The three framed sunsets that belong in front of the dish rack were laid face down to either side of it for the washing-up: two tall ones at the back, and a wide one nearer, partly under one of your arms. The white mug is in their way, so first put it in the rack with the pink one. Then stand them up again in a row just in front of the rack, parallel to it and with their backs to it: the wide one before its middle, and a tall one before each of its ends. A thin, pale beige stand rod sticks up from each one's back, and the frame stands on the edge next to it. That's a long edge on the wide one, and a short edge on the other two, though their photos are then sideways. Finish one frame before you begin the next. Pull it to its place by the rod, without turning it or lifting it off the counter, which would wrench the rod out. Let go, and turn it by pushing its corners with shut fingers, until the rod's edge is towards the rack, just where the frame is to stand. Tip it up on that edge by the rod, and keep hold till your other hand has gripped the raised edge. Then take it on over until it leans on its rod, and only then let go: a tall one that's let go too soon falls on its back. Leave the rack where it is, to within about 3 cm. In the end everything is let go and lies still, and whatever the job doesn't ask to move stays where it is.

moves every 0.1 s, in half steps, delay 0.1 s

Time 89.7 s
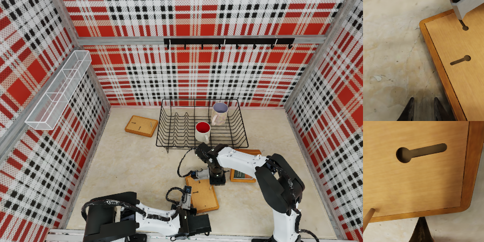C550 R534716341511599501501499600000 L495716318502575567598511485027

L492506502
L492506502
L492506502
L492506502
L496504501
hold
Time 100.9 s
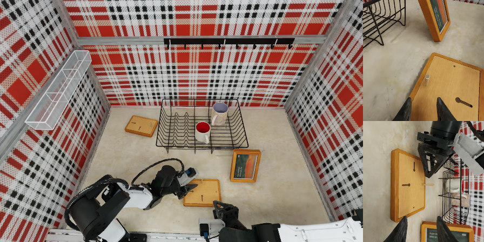C550 R525690307456551574500418557043 L511705338580551533538499408035

R500498500500500500517 L535508515
R500498500500500500505 L532500518505498495500
L532494518504498493500
L532498516503498495500
L527500513
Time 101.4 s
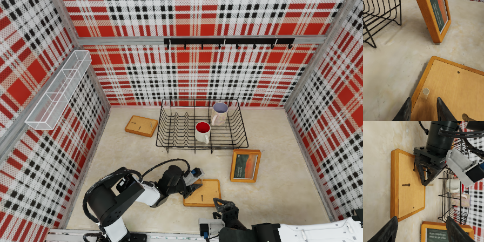C550 R525690307456551574500418557063 L517709340580550532537500407035

L519500509
L519500509
L519502509
L522502510
L517500508
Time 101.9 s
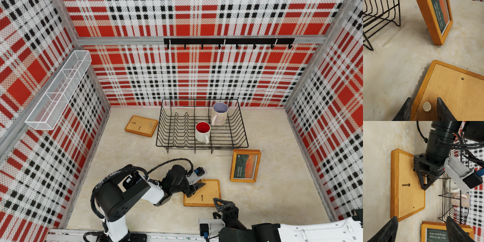C550 R525690307456551574500418557063 L520710341580550532537500407035

L512498505
L507496504
L507496502
L507496502
L507496502
L507496502
L507498502
L507498502
L505498503
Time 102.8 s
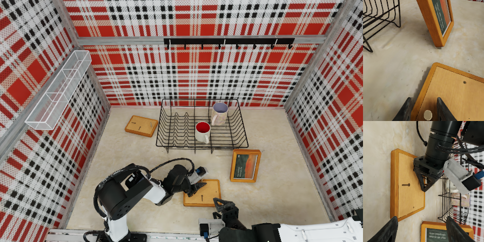C550 R525690307456551574500418557063 L522711342580550532538500407035

L505496503
L505496503
L505496503
L504498501
L502498501
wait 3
L502500501499500498465
L502500501499500498465
L502500501500500500486
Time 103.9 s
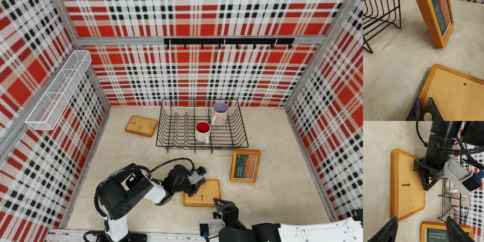C550 R525690307456551574500418557063 L522710342581549533538500407009

L500500500500500500495
L500500500500500500495
L500500500500500500495
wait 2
L499500504492502502495
L500502506484502502495
L498502509472502504495
L498504507459504503495
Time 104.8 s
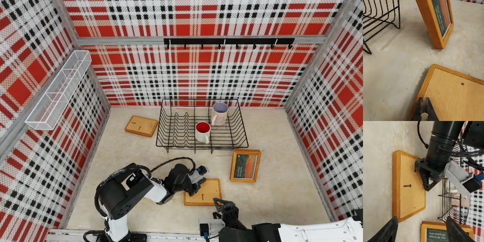C550 R525689307456551574500418557063 L523710342581550531537497407005

L493504506451502504495
L492504502447502503495
L493506496442504502495
L494506493440506502495
L495506491440506502495
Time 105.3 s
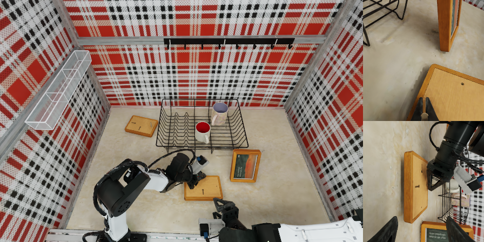C550 R525689307456551574500418557063 L523710347580557519539476411005

L495508489440506501495
R496506507 L493508483446506501495
R492510515 L493508481451506502495
R484520530 L491506476463506500495
R477530538 L490506474471506502495
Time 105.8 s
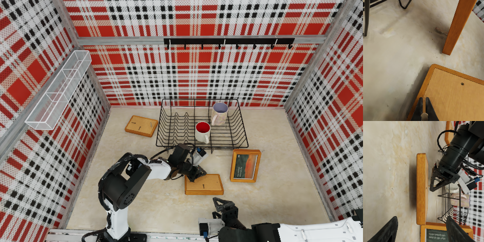C550 R524689308456551574501418557063 L524711350579560505539455420005

R472538539499494498500 L490506472479506500495
R469542536499490498500 L491506476482504501495
R467542537498490501500 L491506477484504501495
R468536534499490502500 L492506479484504501495
R473526522499490504500 L492506479485504500495
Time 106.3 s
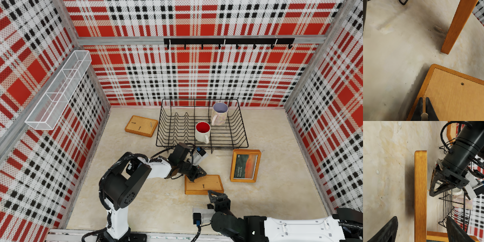C550 R520695317460552575501418557063 L524711349580561502539452421005

R476522517499490504500 L492504479485504500495
R481522514499490502500 L492506479485504500495
R486526516500492500500 L492506479485504500495
R487524514500492500500 L492506479485504500495
R488520510500492500500 L492504479485504500495
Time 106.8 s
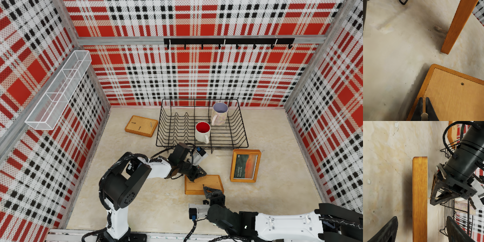C550 R517698321458551575501418557063 L524711349580561502539451422005

R490518509498492501500 L492504479485504500495
R490518509498494501500 L491504482488504501495
R491518511 L492504486488504501495
R492516509 L492504486490502501495
R491510507501494502500 L492504488490502501495
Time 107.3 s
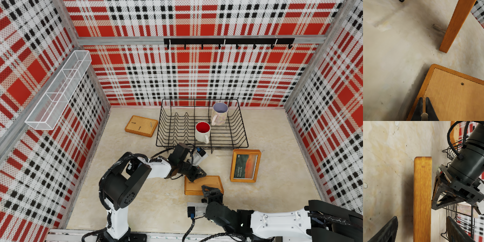C550 R515701323458552574500418557063 L524711348580560500538450423005

R492504502501494502500 L492504488490502501495
R494506500499494502500 L492504488490502501495
R496506501 L492504488490502501495
R496506501 L492504488490502501495
R496506501 L492504488492502500495
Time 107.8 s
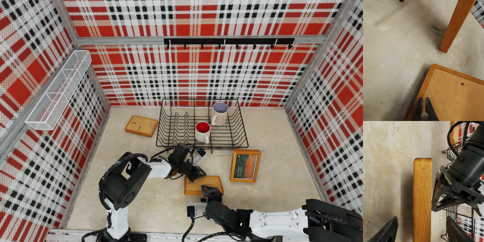C550 R515701324457551574501418557063 L523711348580560500538449423005

R496506501 L492504488492502500495
R498506501 L493504490492502502495
R498506501 L493504490492502502495
R498506501 L495504489492502502495
R498506501 L495504491494502502495
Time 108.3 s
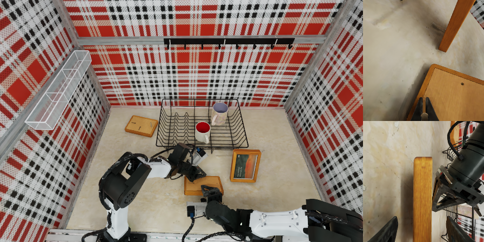C550 R515701324457551574501418557063 L523711347580560499538448423005

R498506501 L495504491494502502495
R498506499 L493504491494502502495
R499508498 L493504491494502502495
R503510497 L495504491494502502495
R504510499 L493504491494502502495
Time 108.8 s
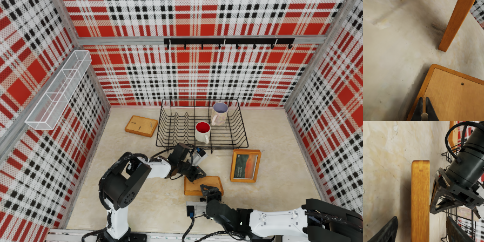C550 R514700324455551573501418557063 L523711347580560499538448423005

R506510498 L495504491494502502495
R506510498 L495504491494502502495
R506510498 L495504491494502502495
R506510498 L493504491494502502495
R506510498 L493504491494502502495
R506510498 L494504493
R508510498 L496504495
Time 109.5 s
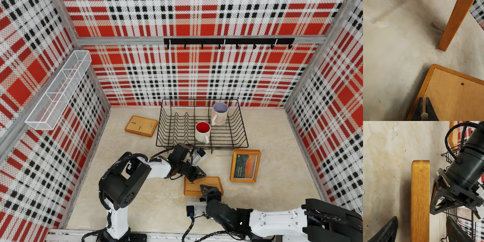C550 R514700324455551573501418557063 L523711347580560498537448424005

R508510498 L496504495
R506508498 L496504495
R504504499 L496502495
R502504499 L496502495
R504504499499500498460 L496502495
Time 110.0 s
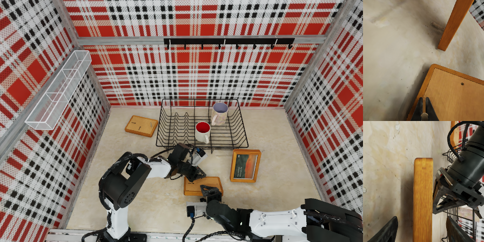C550 R514701324455551573500418557063 L523711347580560497537447424005

R504504499499500498460 L497502497
R504504499499500498460 L497502497
R504504499499500498476 L497504497
R503506497499500498479 L497502497
R503506497499500498479 L497502497
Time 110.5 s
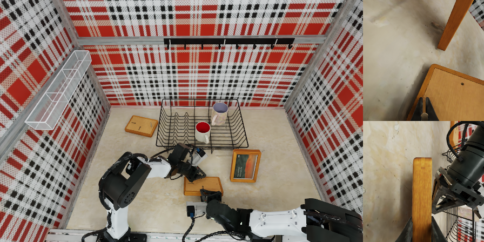C550 R514701324455551573501418557021 L523711347580560497537447424005

R503506497499500498479 L497502497
R504506499 L497502497
R504506499 L497502497
R504504499 L497502497
R503504497 L497502497
R503506497 L497502497
R504506499 L497502497
R504506499 L497502497
R504506499 L497502497
R503506497 L497502497
R504506499 L497502497
R503506497 L497502497
R504506499 L497502497
R503506497 L497502497
R504506499 L497502497
R504506499 L497502497
R504506499 L497502497
R503506497 L497502497
R503506497 L499502496
R504506499 L499502496
R504506499
R504506499
R504506499
R504506499
R504506499
R504506499
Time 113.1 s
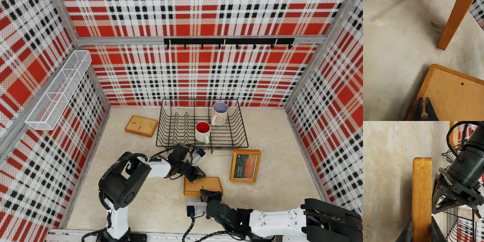C550 R514701324455551573501418557021 L523711347580560497537447424005

R504506499 L499502498500500500525
R504506499 L499502498500500500525
R504504499 L501500502502500499518
R504504499 L502498508
R504504499 L502498508
R504504501 L503498510
R506504500 L490488509
R504504499 L478478510
